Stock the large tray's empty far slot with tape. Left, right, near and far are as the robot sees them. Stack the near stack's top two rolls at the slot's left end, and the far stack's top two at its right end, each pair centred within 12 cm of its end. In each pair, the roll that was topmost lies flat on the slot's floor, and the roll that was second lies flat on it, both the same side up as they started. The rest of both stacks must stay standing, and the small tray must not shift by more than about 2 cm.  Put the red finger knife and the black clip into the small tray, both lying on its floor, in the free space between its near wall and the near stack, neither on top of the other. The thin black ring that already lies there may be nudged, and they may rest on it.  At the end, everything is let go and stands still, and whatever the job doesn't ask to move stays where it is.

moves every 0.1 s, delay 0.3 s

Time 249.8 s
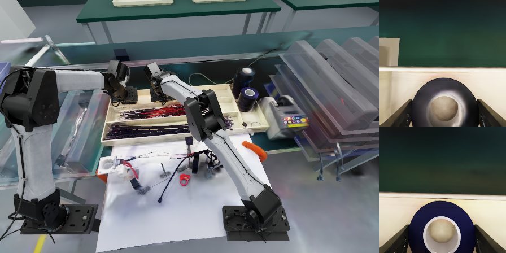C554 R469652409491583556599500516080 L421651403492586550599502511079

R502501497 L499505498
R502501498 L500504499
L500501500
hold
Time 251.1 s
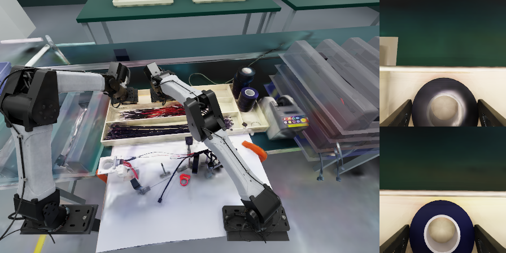C554 R470652408493583555599499514088 L421653403493586551599502511088

hold
R501489498 L499492498
R502478496 L499484496
R507466494 L498475494
R511454493 L498466493
R528444495 L504458495
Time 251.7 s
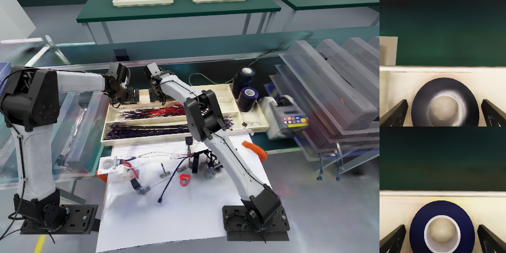C554 R470652408493583555599499514094 L421653403493586551599502511094

R542439498 L510452497
R559439502 L523454501503499499500
R568437510503499503500 L534457503503499499500
R569440511503498503500 L547460504503499499500
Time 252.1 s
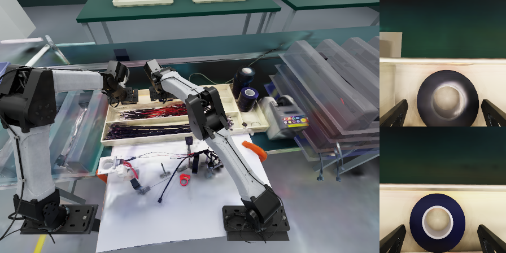C554 R474647405495585552599498514094 L421650401492587548599503511094

R566444507503496502500 L551466502
R563447502502495502500 L549480500
R562448499501494501500 L546495497496497502500
R563448498501494501500 L542508495494496503500
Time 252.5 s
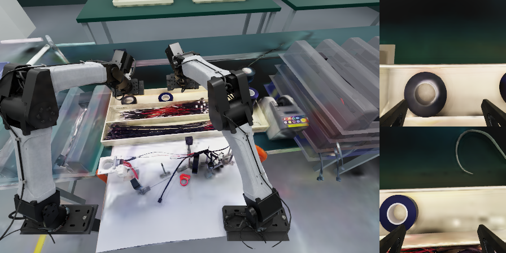C554 R497633408496585552600499509094 L433638403494585552600501509094

R565450495500494501500 L541511495495496503500
R566453494499494501500 L534511495496496502500
R566453495500493501500 L529510496497496502500
R567457496501493501500 L519507497497496502500
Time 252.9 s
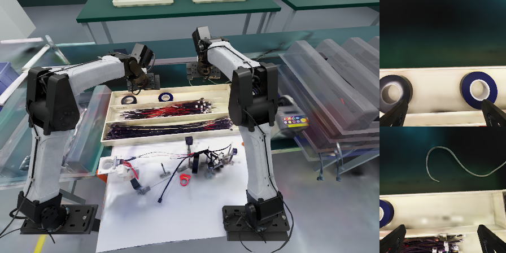C554 R519621411496584553600499508094 L451634405495584553600500508094

R568464494501493501500 L514506498498496502500
R564472493500493501500 L504504496498496502500
R558477494500492501500 L499502495498497502500
R541484496500492501500 L497500496499498502500
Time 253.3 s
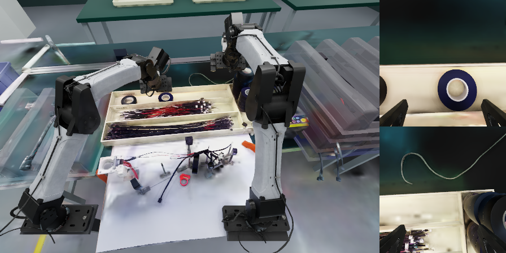C554 R543612413497585553600499507094 L462638406495585552600501509094

R528496496498492501500 L497499498
R511507494496493502500 L497499498
R499507495496493502500 L498499498
R494502495498494502500 L498499498
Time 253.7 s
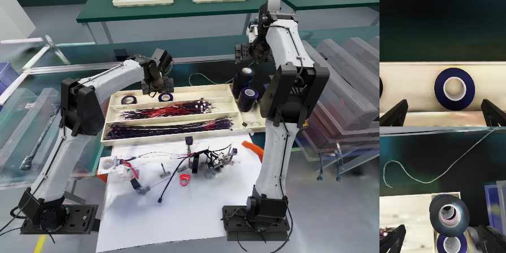C554 R565604413497583556600499507094 L464639405494586551600501510094

R494498496499495502500 L499499499
R495498497500496502500
R495498497500496502500 L501498500
R496498497500497502500 L502498501
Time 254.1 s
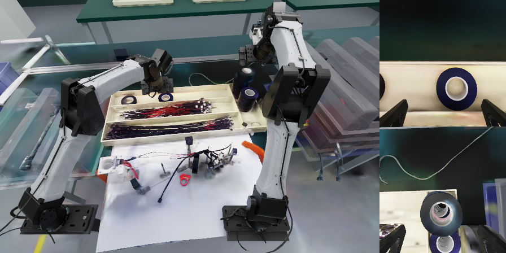C554 R568606413496585553600499509094 L463639405492586551599503511094

R497498497
R498498497
R499498498
R500498498 L500503500
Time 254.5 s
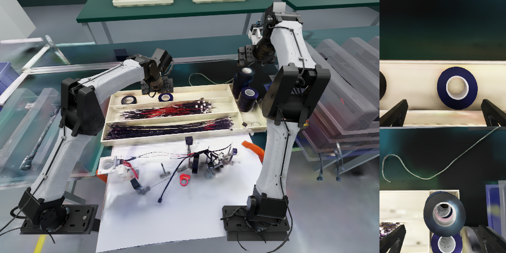C554 R566606413493584553599500512094 L463638404492586551599503511094

R501497499 L500503500
R501497499 L500503500
R500496500
R500496500
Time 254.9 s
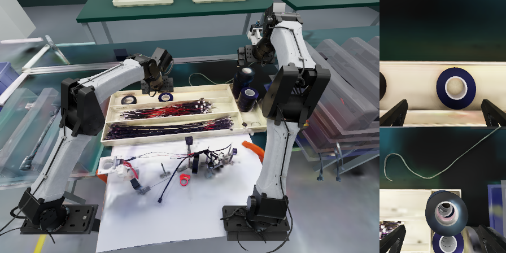C554 R566606412492585552599501513094 L463638405492586551599503511094

R501496500
R501496500
R500496500
R500496500
R500496500
R501496500
R501497500
hold
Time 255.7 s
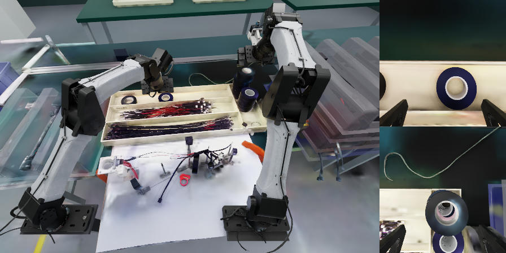C554 R566606412492585552599501513094 L463638404492586551599503511094

hold
hold
hold
R501507504 L506508503
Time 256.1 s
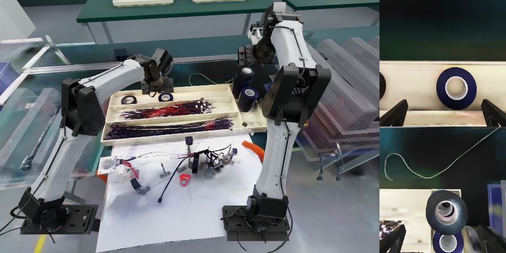C554 R566606412492585553599501513094 L463638405492586551599503511094

R503515508 L512516505
R504522511 L514524508
R505528513 L513529506
R505529513 L507525503
R505530513 L503517503
R504529512 L501511503
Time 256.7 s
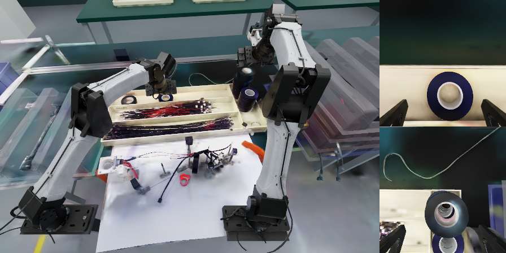C554 R566608413492585553599501513094 L467644407493585551599502511094

R504530511 L502508505
R504526509 L502505505
R504521508 L501504504
R504517507 L500501503
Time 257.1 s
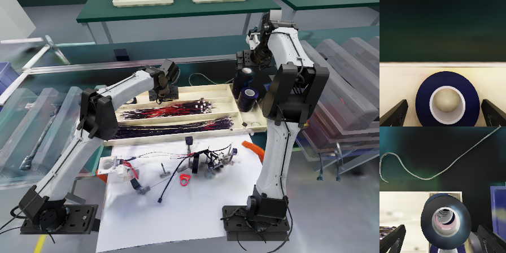C554 R566612415492584553599501513094 L468652407492587550599503510094

R504518506 L500498503
R503518505 L500496503
R503519504 L500495503
R503519503 L500495503
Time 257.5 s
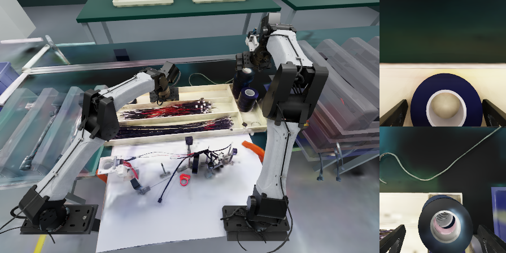C554 R566613415492584554599501513094 L468654408492587549599503510094

R503518502497500500500 L500496502
R502513501 L500497501
R500505500
R499498500
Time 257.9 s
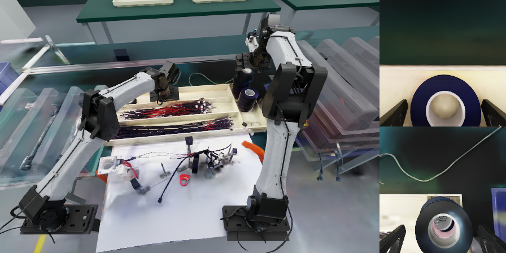C554 R567616416492584554599501513094 L468654408492586551599503511094

R499496500
R499496500
R499496500
R499496500
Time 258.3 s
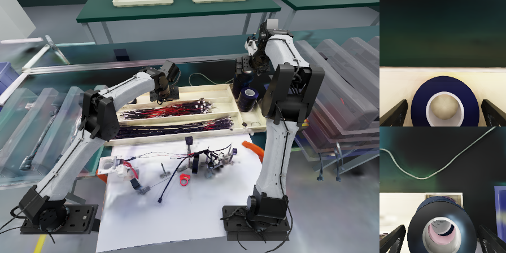C554 R567619417492585552599501513094 L468653408492586551599503511094

R499496500
R499496500
R499496500
R500496500
R500496500
R500497500
R500497500
R500497500
R500497500
R500497500
R500497500500500500475 L500501500500500500475
R500497499500500500475 L500501500500500500475
R500499499500500500486 L500501500500500500486
R500500500500500500490 L500500500500500500490
R500500500500500500490 L500500500500500500490
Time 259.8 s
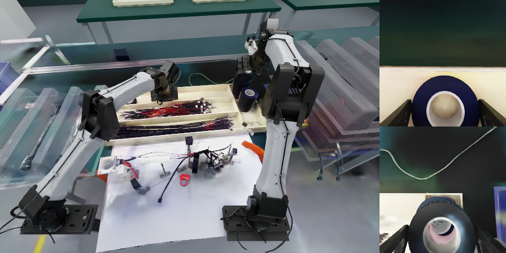C554 R567618417492585553599501513082 L468653408492586551599503511081

R500500500500500500490 L500500500500500500490
R500490497 L499491499
R499481494 L499482499
R497471491 L496473498
R495464490 L494466499
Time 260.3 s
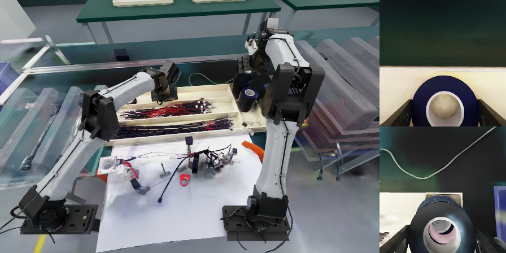C554 R567618416492585552599501513080 L468653408492586551599503511080

R482470491 L483465496
R469476493 L474458496
R448486496 L467448497
R435491499 L461435501505501497490
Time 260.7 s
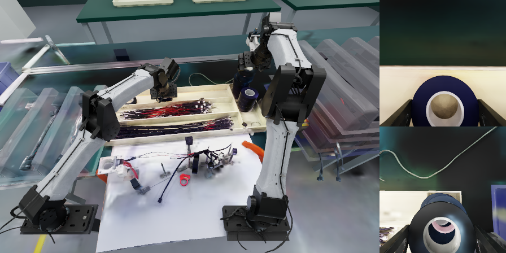C554 R567613415492585552599501513080 L468650407491586550599504511080

R433501501 L455440501505502496490
R438510502502504501490 L452449501505503496490
R460530503502505500490 L444462501505503495490
R477544506503506500490 L438471503506503495490
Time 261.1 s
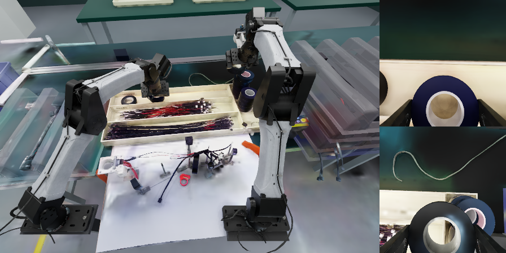C554 R550611414491586551598500517080 L456643405487588546599507513080

R494547509504506500490 L441478502507504495490
R503540514507507501490 L448481504509504495490
R503525517509505501490 L466482505510505495490
R501519516509504501490 L479481506510506495490
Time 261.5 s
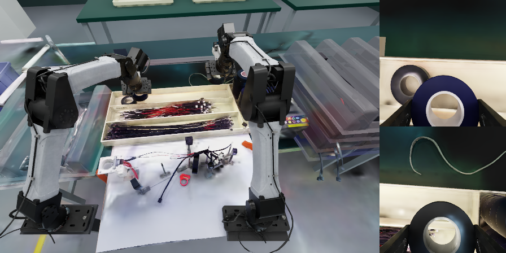C554 R533625411490589545598501519080 L436640401487589543599508515080

R501508514507503501490 L494477509510506495490
R501504511505503501490 L502474509509505495490
R501502508504503501490 L504474508508504496490
R502503505503503501490 L503474507507503496490
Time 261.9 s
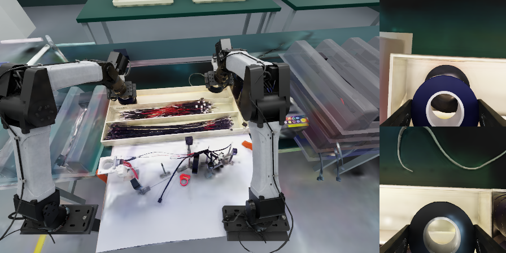C554 R534636412492588548599500517080 L421643399487589544599507514080

R502504504502503500490 L502475506507503497490
R502505502 L502475505507503497490
R502504502 L501477505506502497490
R501504501 L500482504505501498490
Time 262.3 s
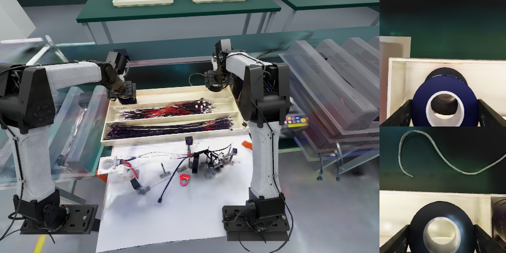C554 R533636414491586551599500516080 L422642400489588545599506512080

R501503500 L500492503
R500502500
L500505499
L500506498
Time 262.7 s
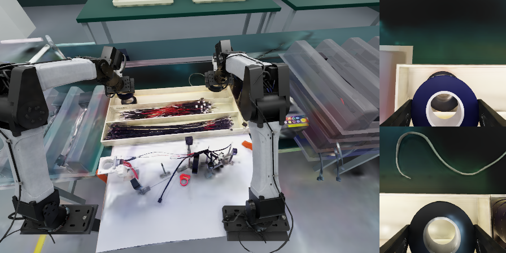C554 R534636415493585552599500514080 L422635402492586551599502511080

L500505498
L500505499
L500504499
L500503500
L500503500
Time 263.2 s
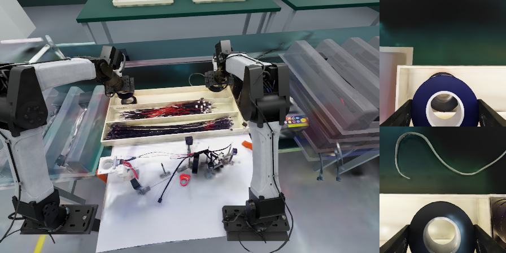C554 R534636415493585552599500514080 L422635402493585552599502510080

L500503500
L500503500
L500503500
L500503500
L500503500
L500503500
L500503500
L500503500
R500511499 L500509500
R499521499 L499516501
R499529499 L499522502
R499532500 L499526502
R499527503 L499524502
R499521505 L499520503
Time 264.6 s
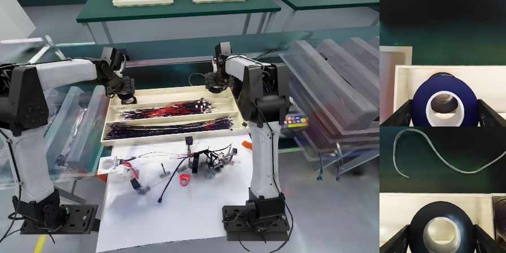C554 R534639414493586551599500514080 L422637402493586551599502510080

R499517507503500501490 L499515504
R499517506503500501490 L499514505
R499512505 L498510504
R499507503 L498507502
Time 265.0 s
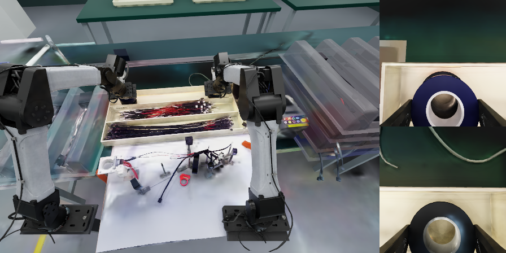C554 R534649413493587549599500514080 L422645402492586550599503510080

R499502502 L498505501
R499499502 L498503501
L497503500
L497503500
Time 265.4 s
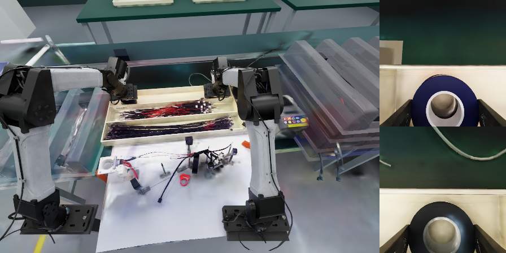C554 R534653414493586550599500513080 L422647403492586551599503510080

L497503499
R499498500 L498502500
hold
hold
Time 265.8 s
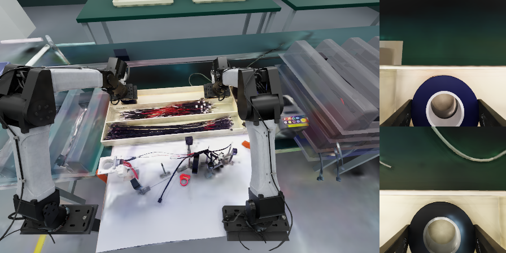C554 R534653415493586551599500513080 L422647403492586551599502511080

hold
hold
hold
hold
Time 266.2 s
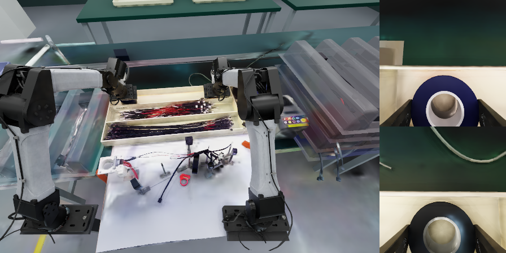C554 R534653415493585552599500513080 L422648403492586551599502511080

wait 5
R500499499500500500516 L500500500500500500516
R500499499500500500516 L500500500500500500516
R500498500500500500512 L500500500500500500512
R500497500
R500497500
R500497500
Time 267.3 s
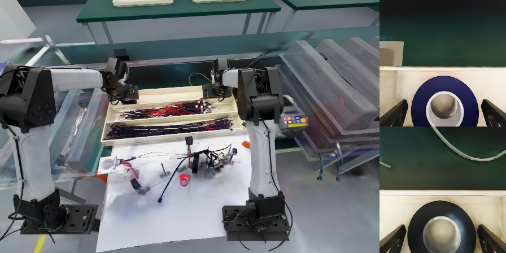C554 R534654415493586551599500513093 L422648403492585551599502511094

R500485498 L500490496
R500474496 L499480494
R501461494 L498468491
R502454494 L497456490
R503445494 L496439487
R504438494 L494428484504500499500
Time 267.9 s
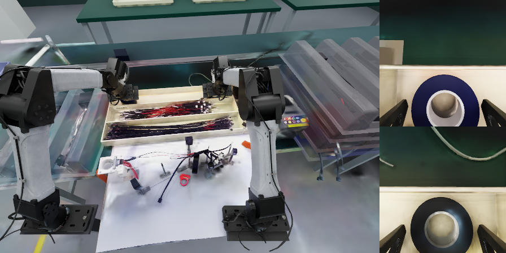C554 R534650413493586551599500513094 L422648402492586550599503511094

R510427494 L489422475504500499500
R516421492501500500500 L483421466503500499500
R539435493 L476431453
R558454494 L471444442
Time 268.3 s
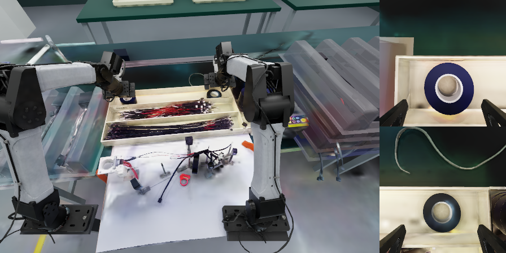C554 R535633411493585552599500513094 L420637398492587549599503511094

R570481495497499499500 L471459440
R570498497496498499500 L473467445
R551507499496496500500 L480474456
R534506504497494501500 L486479464
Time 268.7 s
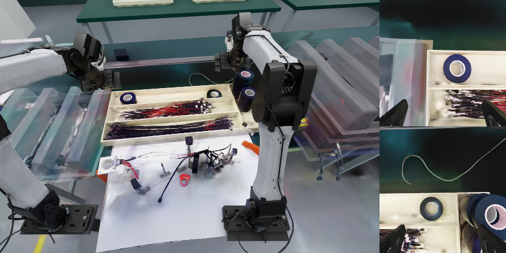C554 R547610412494583556599500511094 L413617386492585552599502512094

R514511507498494501500 L493486477
R501518506496494501500 L498491485
R495521504496495501500 L500494490
R496519505496496501500 L501494491
